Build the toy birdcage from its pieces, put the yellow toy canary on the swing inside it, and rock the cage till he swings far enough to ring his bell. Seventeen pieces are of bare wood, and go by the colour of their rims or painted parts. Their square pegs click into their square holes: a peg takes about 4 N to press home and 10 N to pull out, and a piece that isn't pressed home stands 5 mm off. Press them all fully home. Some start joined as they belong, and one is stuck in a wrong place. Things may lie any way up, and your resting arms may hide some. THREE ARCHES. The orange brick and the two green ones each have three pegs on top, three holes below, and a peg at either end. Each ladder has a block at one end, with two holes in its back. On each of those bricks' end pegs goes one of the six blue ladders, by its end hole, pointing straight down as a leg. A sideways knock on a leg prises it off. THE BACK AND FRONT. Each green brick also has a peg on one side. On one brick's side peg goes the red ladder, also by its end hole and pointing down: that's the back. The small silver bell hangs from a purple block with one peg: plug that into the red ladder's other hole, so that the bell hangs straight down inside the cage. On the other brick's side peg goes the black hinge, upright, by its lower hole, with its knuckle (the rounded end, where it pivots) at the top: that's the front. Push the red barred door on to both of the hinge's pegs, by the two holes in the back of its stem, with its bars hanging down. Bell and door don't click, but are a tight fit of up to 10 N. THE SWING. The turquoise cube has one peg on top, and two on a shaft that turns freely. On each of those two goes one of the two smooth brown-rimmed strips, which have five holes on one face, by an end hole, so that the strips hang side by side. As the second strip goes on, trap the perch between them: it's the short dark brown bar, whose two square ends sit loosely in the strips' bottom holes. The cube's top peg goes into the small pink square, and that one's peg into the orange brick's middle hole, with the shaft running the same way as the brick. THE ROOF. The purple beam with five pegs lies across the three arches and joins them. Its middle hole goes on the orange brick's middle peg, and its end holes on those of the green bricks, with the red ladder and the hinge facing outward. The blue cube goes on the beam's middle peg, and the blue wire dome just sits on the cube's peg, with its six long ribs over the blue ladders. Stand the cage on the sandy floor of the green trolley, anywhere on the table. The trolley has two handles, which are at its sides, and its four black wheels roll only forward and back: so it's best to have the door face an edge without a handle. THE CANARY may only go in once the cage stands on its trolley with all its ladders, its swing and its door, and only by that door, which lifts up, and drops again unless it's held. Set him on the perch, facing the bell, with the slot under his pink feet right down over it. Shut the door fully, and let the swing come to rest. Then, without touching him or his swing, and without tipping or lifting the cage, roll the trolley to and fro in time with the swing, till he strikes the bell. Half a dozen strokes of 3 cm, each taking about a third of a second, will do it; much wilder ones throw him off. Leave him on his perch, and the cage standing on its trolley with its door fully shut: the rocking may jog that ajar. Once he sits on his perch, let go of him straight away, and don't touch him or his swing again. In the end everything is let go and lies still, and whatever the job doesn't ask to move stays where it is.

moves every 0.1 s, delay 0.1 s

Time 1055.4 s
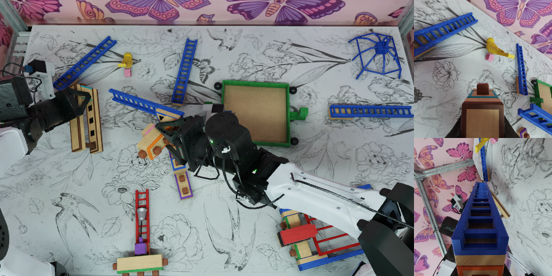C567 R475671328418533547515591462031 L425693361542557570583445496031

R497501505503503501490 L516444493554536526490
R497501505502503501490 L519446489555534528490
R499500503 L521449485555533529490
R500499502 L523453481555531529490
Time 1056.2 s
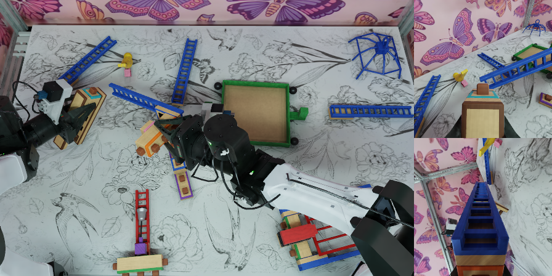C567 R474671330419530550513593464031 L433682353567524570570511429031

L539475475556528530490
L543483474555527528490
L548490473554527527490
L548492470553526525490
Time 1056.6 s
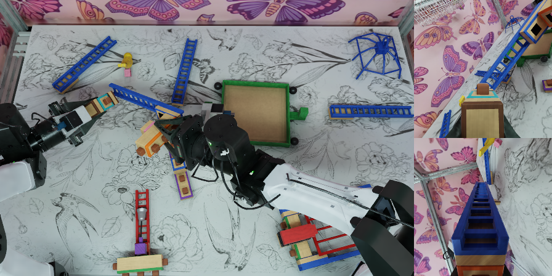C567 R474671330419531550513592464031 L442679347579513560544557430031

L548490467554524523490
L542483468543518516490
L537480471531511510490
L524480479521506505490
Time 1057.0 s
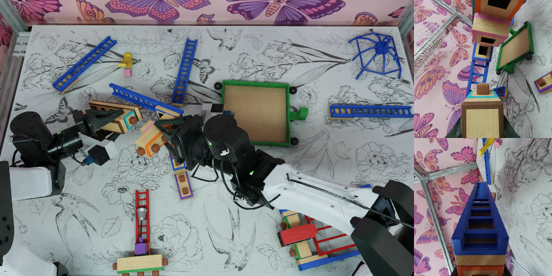C567 R474671330419531550513592464031 L456681339588509546518585450031

L513478487517503503490
L504479494514501502490
L502482495512501502490
L503483494511501501490
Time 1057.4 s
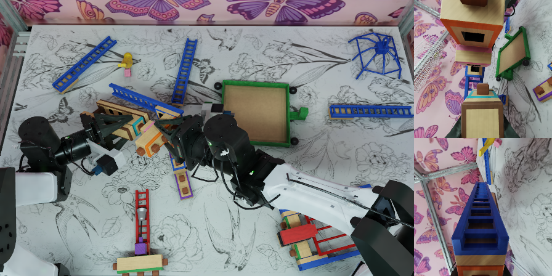C567 R474671330419531550513592464031 L460680336589508544514588456031

L503484494510501501490
L502487495508501501490
L502490496506501500490
L502494498504501500490
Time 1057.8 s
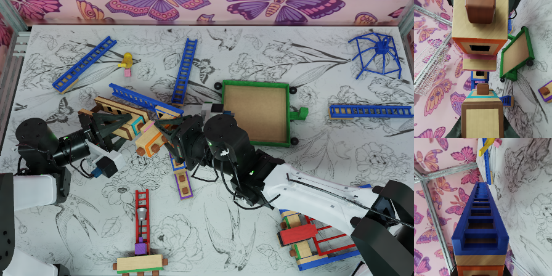C567 R474671330419531550513592464031 L460677336589505545514591461031

L502498498
hold
hold
hold
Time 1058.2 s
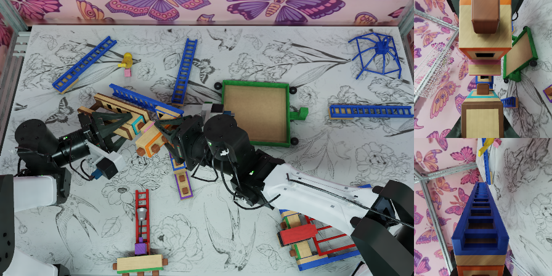C567 R474672330419531550513592464031 L460675335590504544513593465031

hold
hold
hold
hold
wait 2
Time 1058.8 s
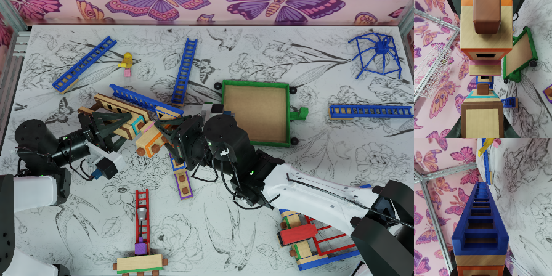C567 R474672330419531550513592464031 L460675335590504544513592464031

hold
L502501498500501501490
L505501497500503501490
L505501496
L504499498
L501498499
hold
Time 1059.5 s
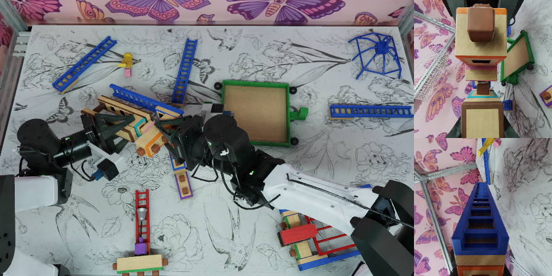C567 R474672330419531550513592464031 L461676334591505542513592462031

L500498500
L500498500
L500497500
L500497500
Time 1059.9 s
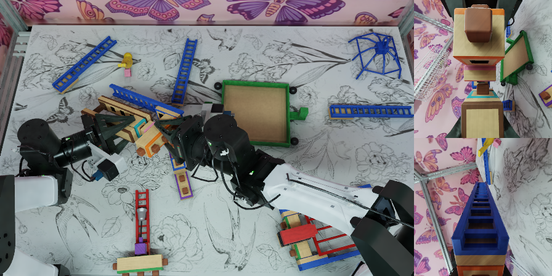C567 R474672330419531550513592464031 L462676334591505542512592463031

L500498501
hold
hold
hold
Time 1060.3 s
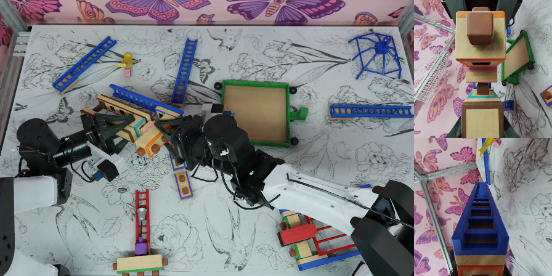C567 R474672330419531550513592464031 L462676334591505541512592464031

L501499501
L501499501500499500490
hold
hold
L500499502
L500499502
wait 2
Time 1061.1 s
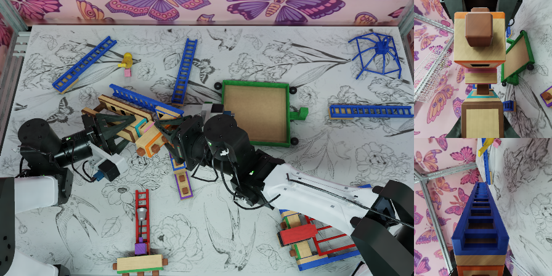C567 R474672330419531550513592464031 L462676334591505542512592464031

hold
hold
hold
hold
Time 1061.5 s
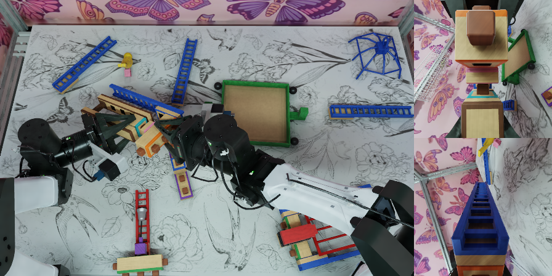C567 R474672330419531550513592464031 L462675334590505542512593464031

L501499498
L501499497
L501499497
L501501498
L501502497
L501502497
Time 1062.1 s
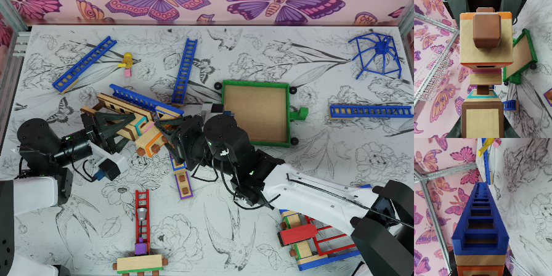C567 R474672330419531550513592464031 L462674334590505543512593465031

L501502497
L501502497
L501502497
L501502497
L501501498
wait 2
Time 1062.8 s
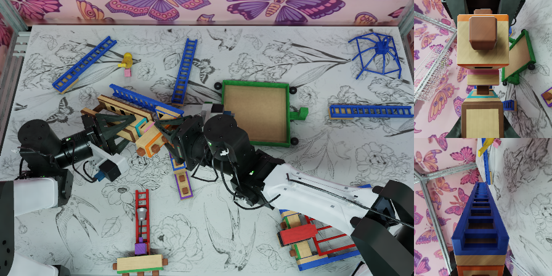C567 R474672330419531550513592464031 L462675334590505543512592464031

hold
R498501501 L503499497
R497502502 L505499496500502500490
R496504503 L511496488501507500490
R495506504500501499490 L514494482502512499490
R495507505 L516493476503516499490
R495508505 L519492470504520499490
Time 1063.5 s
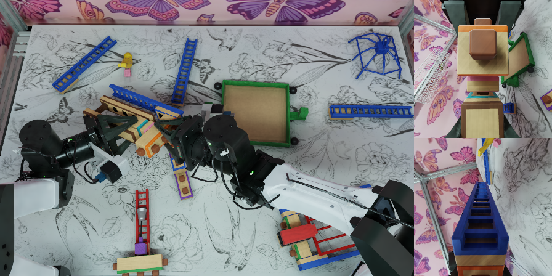C567 R474672329419531550513592464031 L464675332591505541512592463031

R496507505 L517492472505518499490
R496507505 L516492473505518499490
R496507505 L516492473506518499490
R496507505 L516492473506518499490
R496505504 L511494481505512500490
R496504504 L507496490504507500490
R497502504 L502498497503502501490
R497500503500500500490 L497500504502497501490
R497501503 L498500504502497501490
R497499503 L494502509501494501490
R497498503 L490504513500491502490
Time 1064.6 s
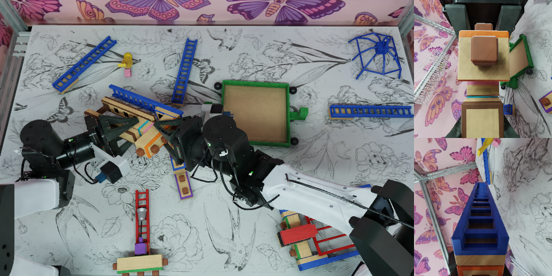C567 R474672329419531550513592464031 L464675332591505541512592462031

R498497502 L487504516500488502490
R498497502 L487505516500489502490
R498497502 L488504514500490502490
R497497502 L489504514500490501490
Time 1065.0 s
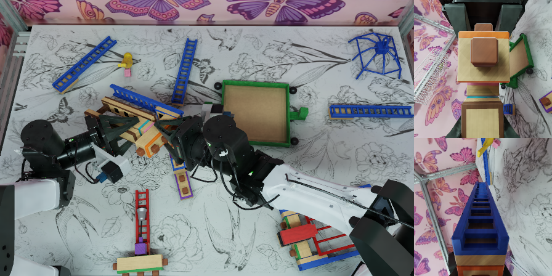C567 R474672330420531551513592464031 L464675332591505541512592462031

R497498502 L491503511500492501490
R497498503 L493502509501494501490
R497499503 L495502507501495501490
R497499502 L497501504502497501490
R497500502 L498500502502499501490
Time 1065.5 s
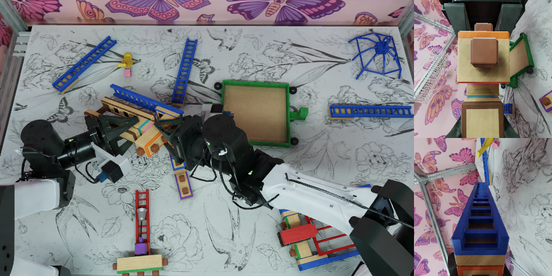C567 R474672330420532551513592463031 L464675333591505542512592462031

R497500502 L498499501
R497500502 L497499502
R497500502 L497499502
R497500502 L497500502
R498500502 L498499502
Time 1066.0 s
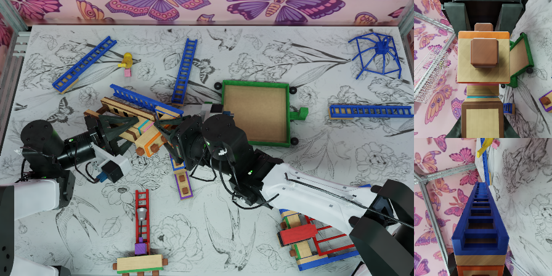C567 R474672330420532551513592463031 L464675333590506542512592462031

R498499502 L498499502
R499499501 L499499501
L499498501
hold
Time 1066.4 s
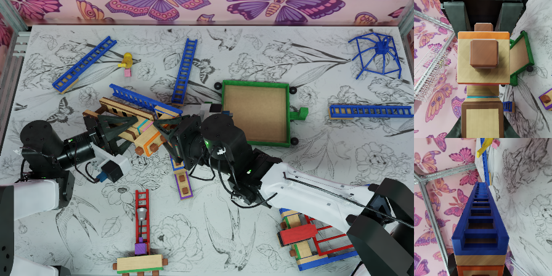C567 R473672330420532551513592463031 L463675333590506543512592462031

hold
hold
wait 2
R500499500500500500525
R500499500500500500525
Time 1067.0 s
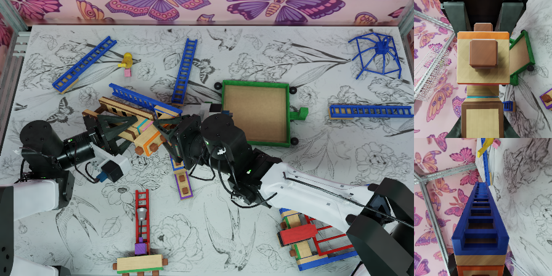C567 R473672330420531551513592463032 L463675333590506544512592463031

R500499500500500500522
R501502500
R502505499
R502505499
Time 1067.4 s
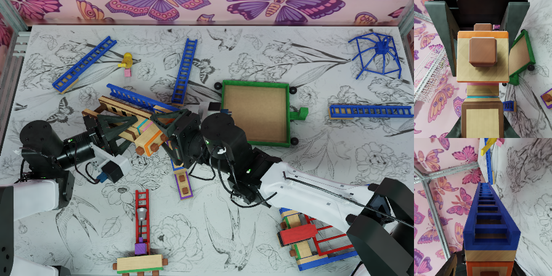C567 R473671331419530550512593464054 L463675333590506544512593464031

R502505500
R502505499
R502505499
R502505499
R502504499
R501503499
R501502499
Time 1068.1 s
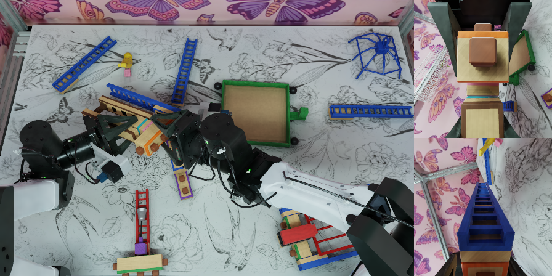C567 R473672330419531550512592464054 L463675333590506544512593464031

hold
hold
hold
R506499496
R511496493
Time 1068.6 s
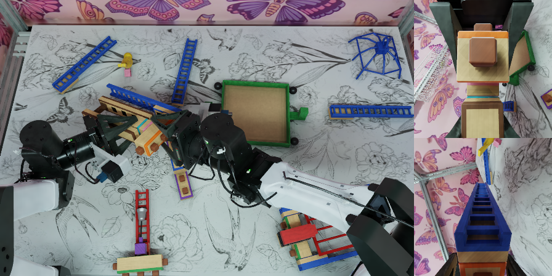C567 R473672330419531550513592463054 L463675333590506544512592464031

R519492489
R524484487
R533473486507499503500
R539469485512497504500
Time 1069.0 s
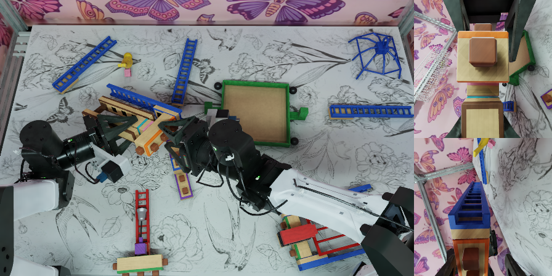C567 R478672326419533550514592463054 L463675333590506544512592464031

R545463487525494505500
R545455490536491508500
R542450487546489508500 L505487499494502496490
R540446483551488508500 L510473497489502491490
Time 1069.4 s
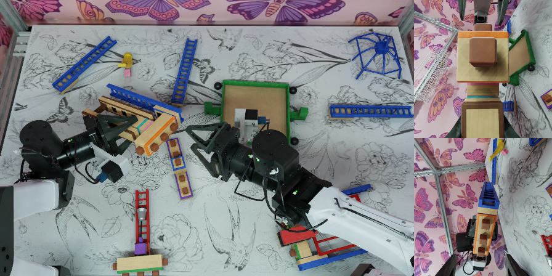C567 R493665322417521551513597481054 L463675333590505543512592463031

R537444475555489507500 L517454493481505486490
R537443470557491506500 L521442491476506483490
R535445465559493505500 L522439488469507481490
R534446462559495504500 L523442484464509480490
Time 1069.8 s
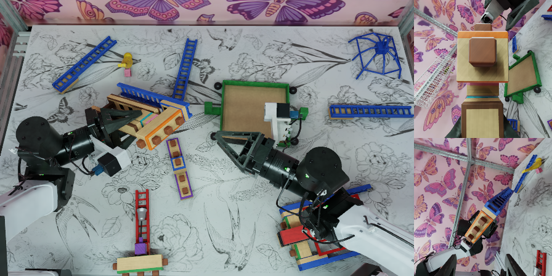C567 R506654317412495548509596526054 L469660329593499537520585451031

R531446461559497504500 L524448480459510481490
R529445460559498503500 L524450477457511482490
R525441462558500504500 L525451473455513485490
R522439464556501504500 L525452470453514486490
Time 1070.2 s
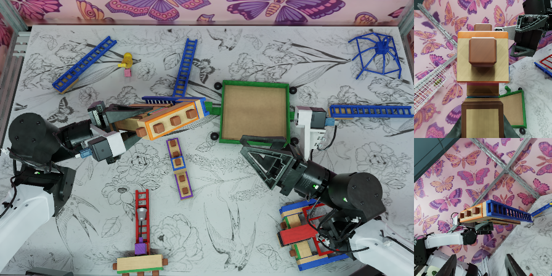C567 R515641308412471537507570571054 L478642320597493525524561425031

R511444468547501505500 L526459468451515490490
R501448473539501505500 L527466467449516493490
R498461481526501505500 L528477470451516498490
R499476488516501503500 L528486474453516501490
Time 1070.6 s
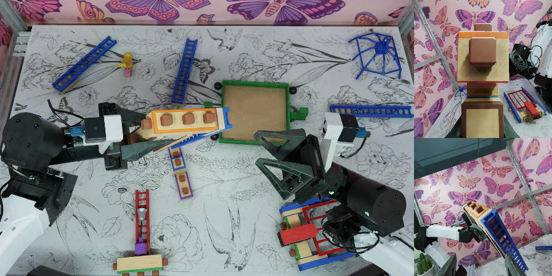C567 R518627300413456522506535594054 L487627307599491508510524404031

R501488495508501502500 L523496482461513504490
R502491498505501501500 L518502489469509505490
R502492498504500501500 L514504496477506505490
R501492498503500501500 L512505499483504505490
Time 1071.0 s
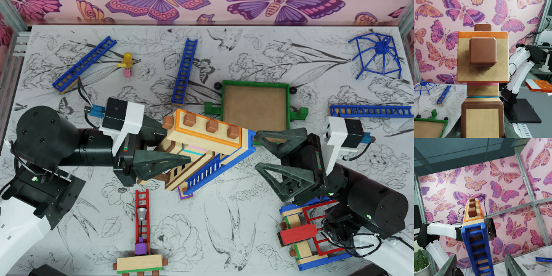C567 R518624298413453518506527596054 L494624298600495495494490401031

R501493499 L509504503488502503490
R501496500 L505502505493500502490
R501498500 L503499506496499501490
L502498506
